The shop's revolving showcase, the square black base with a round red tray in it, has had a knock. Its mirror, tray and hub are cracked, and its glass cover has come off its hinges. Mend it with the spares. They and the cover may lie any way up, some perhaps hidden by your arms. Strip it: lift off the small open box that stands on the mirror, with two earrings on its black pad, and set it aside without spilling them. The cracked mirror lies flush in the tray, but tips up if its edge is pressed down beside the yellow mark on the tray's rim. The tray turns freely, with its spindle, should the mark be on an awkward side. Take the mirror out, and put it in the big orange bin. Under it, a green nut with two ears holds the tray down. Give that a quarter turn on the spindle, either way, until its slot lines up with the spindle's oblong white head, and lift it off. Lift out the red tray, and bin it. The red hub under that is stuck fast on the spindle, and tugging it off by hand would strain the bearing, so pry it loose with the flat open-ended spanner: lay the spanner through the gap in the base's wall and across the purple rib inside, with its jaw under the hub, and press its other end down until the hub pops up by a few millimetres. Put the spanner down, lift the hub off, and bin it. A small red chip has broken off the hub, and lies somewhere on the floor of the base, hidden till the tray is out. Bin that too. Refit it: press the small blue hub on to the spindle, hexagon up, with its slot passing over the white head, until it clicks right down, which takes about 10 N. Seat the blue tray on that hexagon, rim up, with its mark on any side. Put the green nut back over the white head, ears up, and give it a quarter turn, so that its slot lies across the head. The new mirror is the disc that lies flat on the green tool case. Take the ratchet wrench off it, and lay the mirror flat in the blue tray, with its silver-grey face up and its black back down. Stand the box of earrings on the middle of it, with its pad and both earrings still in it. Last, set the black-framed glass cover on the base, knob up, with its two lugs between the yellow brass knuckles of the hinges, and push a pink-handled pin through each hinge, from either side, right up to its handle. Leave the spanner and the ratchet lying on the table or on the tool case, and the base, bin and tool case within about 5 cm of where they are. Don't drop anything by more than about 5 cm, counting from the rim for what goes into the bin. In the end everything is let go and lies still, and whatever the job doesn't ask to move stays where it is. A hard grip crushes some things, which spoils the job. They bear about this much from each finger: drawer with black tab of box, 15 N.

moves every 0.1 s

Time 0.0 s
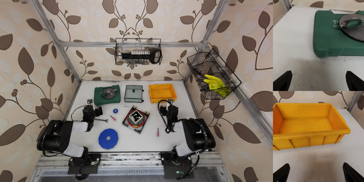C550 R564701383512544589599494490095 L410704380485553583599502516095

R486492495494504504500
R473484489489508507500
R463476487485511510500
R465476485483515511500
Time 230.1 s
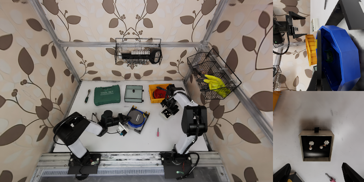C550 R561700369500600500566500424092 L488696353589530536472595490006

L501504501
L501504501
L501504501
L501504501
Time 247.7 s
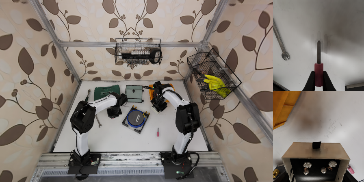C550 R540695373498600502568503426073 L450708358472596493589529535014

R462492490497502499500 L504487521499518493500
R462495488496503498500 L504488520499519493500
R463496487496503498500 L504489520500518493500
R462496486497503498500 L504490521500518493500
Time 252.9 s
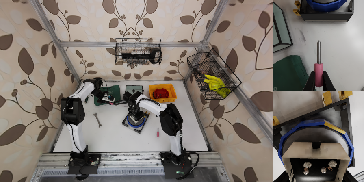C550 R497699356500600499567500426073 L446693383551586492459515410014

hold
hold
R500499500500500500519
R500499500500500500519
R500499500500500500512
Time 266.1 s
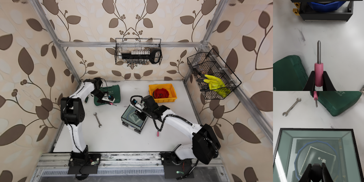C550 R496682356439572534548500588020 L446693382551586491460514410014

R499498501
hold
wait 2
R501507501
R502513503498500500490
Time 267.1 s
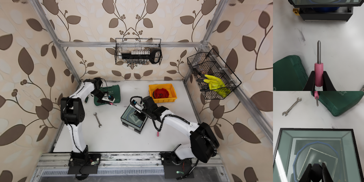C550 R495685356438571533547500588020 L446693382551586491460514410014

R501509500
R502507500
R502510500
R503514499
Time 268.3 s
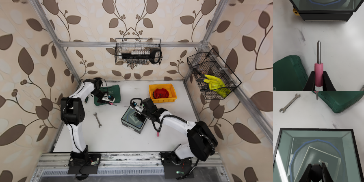C550 R495690356438571533547500588020 L446693382551586491460514410014

R501507501
R501505500
R501505500
R501505500
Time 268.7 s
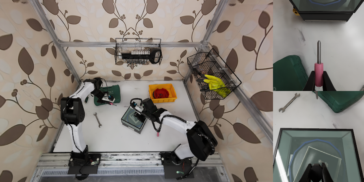C550 R495690356438571533548500588020 L446693382551586491460514410014

R501504500
R501503500
R500503500
R500503500
R500502499
R500502499
R500502499
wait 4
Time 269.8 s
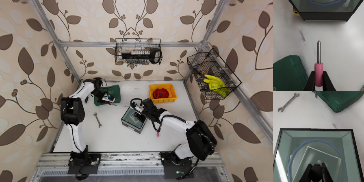C550 R495691356438571534548500588020 L446693382551586491460514410014

R500500499
R500499499
R500499499500500500521
R500499499499500500521
R501499499500500499515
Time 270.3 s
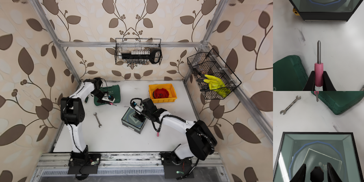C550 R494690356436569533547501588039 L446693382551586491460514410014

R504502499499500497500
R506504499500501496500
R506503499500501496500
R505483500500501496500
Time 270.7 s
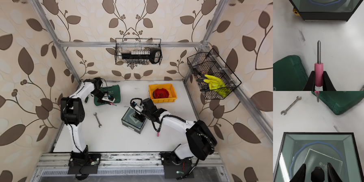C550 R494690356436570533547502588039 L446693382551586491460514410014

R505463500500501497500
R511457494499508497500
R520460487498514498500
R529477477495520496500
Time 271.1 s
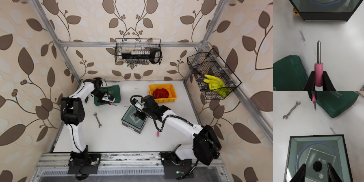C550 R496680356439571535551501586039 L446693382551586491460514410014

R532490475492524495500
R533500475491526494500
R536506475490527494500
R537510476490528494500
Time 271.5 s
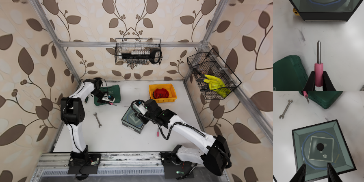C550 R504676347450575543569505572039 L446693382551586491460514410014

R538510477491529494500
R538512478492529494500
R538515478492529494500
R539518478492529494500
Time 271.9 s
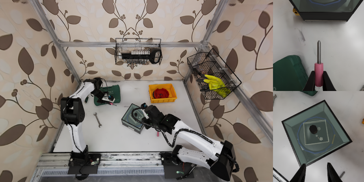C550 R512679339464581546585508553039 L446693382551586491460514410014

R539520478493529495500
R540522478493530495500
R540524479494530494500
R539526479494530494500
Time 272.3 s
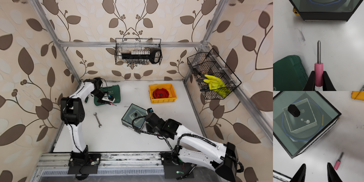C550 R521685332478586546595508530039 L446693382551586491460514410014

R539528479495530494500
R539529480495529494500
R536526483497526495500
R531521487498522496500
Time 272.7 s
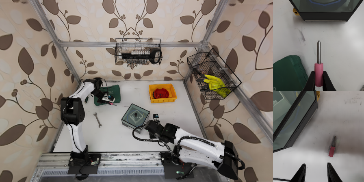C550 R528694326492590543599505509039 L446693382551586491460514410014

R526518490500518496500
R522514492501515496500
R519513494501513496500
R518510496501511496500
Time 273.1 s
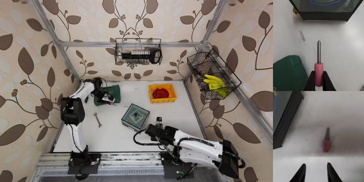C550 R533700322499591541600504493039 L446693382551586491460514410014

R516509497501509496500
R516508497502507495500
R515508497502506495500
R515508497502505495500
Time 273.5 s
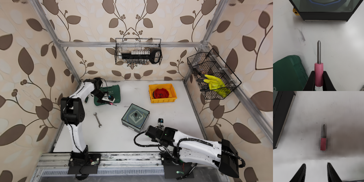C550 R535702321501592539599504487039 L446693382551586491460514410014

R515507498501505495500
R513504500502504495500
R511502501502503495500
R511501501502502495500
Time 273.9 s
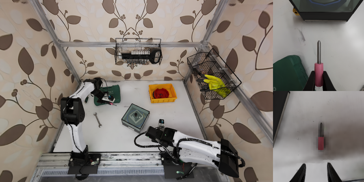C550 R535704320503592539599504484039 L446693382551586491460514410014

R510501501503501495500
R510500501503501495500
R510500501503501495500
R509500502502501496500
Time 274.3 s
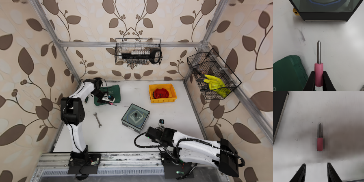C550 R536704321505592540598503483039 L446693382551586491460514410014

R507500501502500497500
R505500500
R503499500
hold
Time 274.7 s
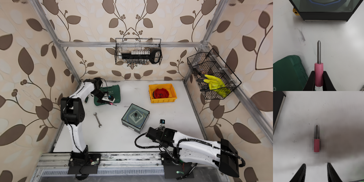C550 R538704321507591541598500483039 L446693382551586491460514410014

hold
hold
hold
R495506509501500503500
R492513518502500505500
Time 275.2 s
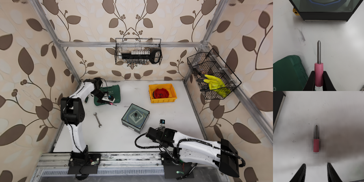C550 R538704322507591542598500483039 L446693382551586491460514410014

R489519526503500507500
R485519528504499508500
R481513522504497508500
R485512513502497506500
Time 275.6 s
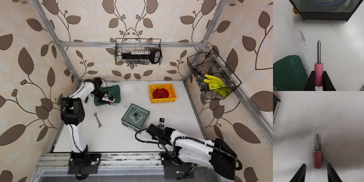C550 R538710328506590544598503481039 L446693382551586491460514410014

R491511506500498504500
R498514501498499501500
R500513499
R499511498497499500491
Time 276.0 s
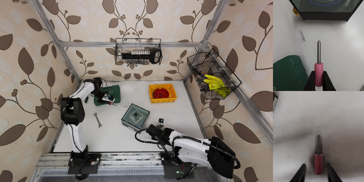C550 R538714328506590544598502482037 L446693382551586491460514410014

R499509498498499501491
R499509498497500501491
R500510498497500500500
R500510498
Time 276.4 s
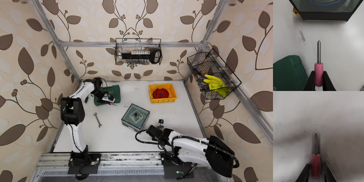C550 R539716327508590542598500482027 L446693382551586491460514410014

R499508499
R498505499
R497503500
R497503500
R497503500
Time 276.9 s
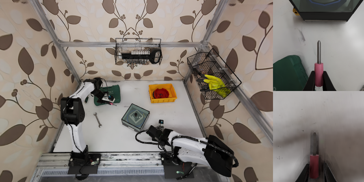C550 R539717327509590542598499482027 L446693382551586491460514410014

R497503500
R498503500
R498502499
R498502499
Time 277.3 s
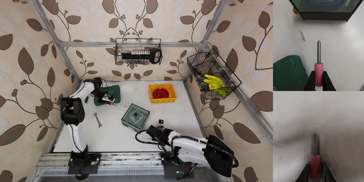C550 R539717327508590542598499483027 L446693382551586491460514410014

R498502499
R498502499
R498502499
R498502499
R498502499498500501491 L511505508501500500490
R498502499498500501491 L523510516
R498502498498500501484 L527512520501499499490
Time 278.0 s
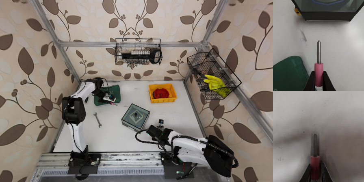C550 R539717327508590542598500482019 L447694384551586491460515410013

R498502498498499501487 L534515523501499499494
R498502498498499501489 L535514524500498499494
R498502498498500501490 L532511525501498499494
R499502498499500501495 L533511525
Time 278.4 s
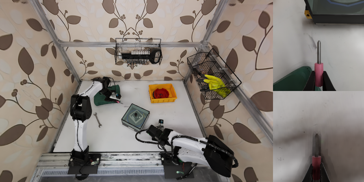C550 R539717327508590542598500482013 L458699391550586491459515410013

R499502498499500500495 L534512523
R499502498499500501495 L531511522
R499502498 L528516510
R499502498 L523520499
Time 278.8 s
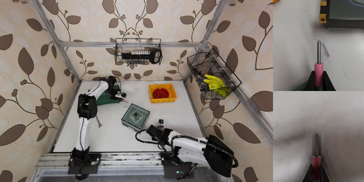C550 R539717327508590542598500482013 L468704397551586492459516410013

R499487499 L520515493
R500472499 L519511492
R499466500 L516502496
R502470508502492500490 L515497497503498499490
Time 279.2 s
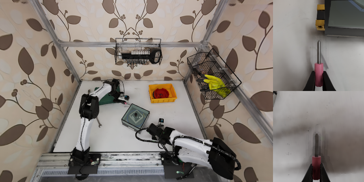C550 R538712327505591540599502483013 L473709394550586489459513410013

R505481514503484498490 L515494497503498499490
R508488517503477497490 L511491498503499499490
R505490520504472498490 L508487501504499499490
R501491521505469499490 L505486503504499499490
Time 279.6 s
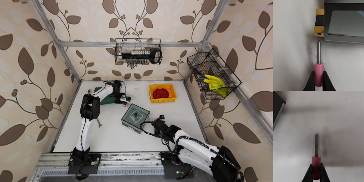C550 R541709332499591540600502498013 L476711392550586488459512409013

R498491522506467499490 L503485504504499499490
R495490523507465500490 L502485503504499499490
R494489524507465500490 L502486503504499499490
R494488524508465501490 L502486503504499499490
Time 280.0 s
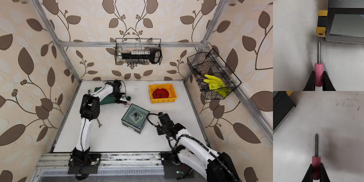C550 R543709337488591539597503524013 L476709393551586490460513409013

R493488524508464501490 L502489502503500499490
R492484526509464502490 L501496500
R491480529510464502490 L500503499
R490478531511465503490 L500504499
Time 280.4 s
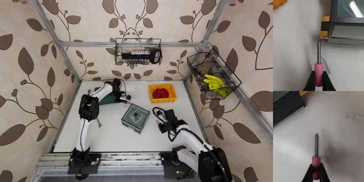C550 R544709341478591534588504547013 L476706393551585493461516410013

R491479531512465503490 L500504499
R493480529511466503490 L500504499
R494481528510466503490 L500504499
R495481527510466503490 L499504499
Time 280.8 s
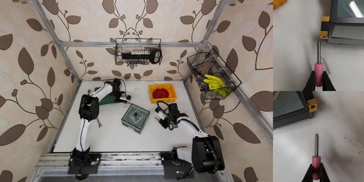C550 R544707348466589530571504571013 L477706393551585493460516410013

R495483523509466503490 L499504499
R492492515507475502490 L499504499
R489499509505483502490 L500503499
R489503504504490502490 L500503499
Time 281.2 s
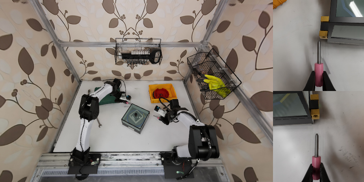C550 R544707354458587524552501586013 L476706393551585492460516410013

R490502505504494502490 L500503500
R488500506503496502490 L500503500
R487498505502497502490 L500502500
R487497506502498502490 L500502500
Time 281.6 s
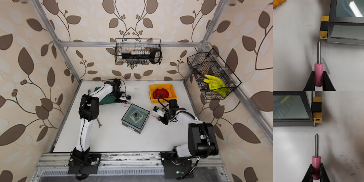C550 R542708355456587524548500588013 L476706393551586492460516409013

R488496507 L500502500
R488495508 L500502500
R489495506 L500502500
R492494506
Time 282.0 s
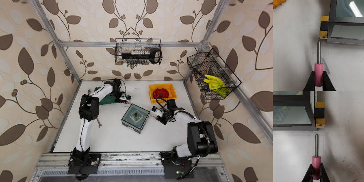C550 R540709356455586524548500588013 L476706393551586492460516409013

R495493506
R496494506 L500502500
R496494505
R496494505
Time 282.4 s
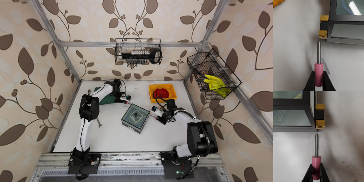C550 R539709356455586524548501588013 L476707393551586492460515409013

R497494505
R498494505
R499495504
R500498501
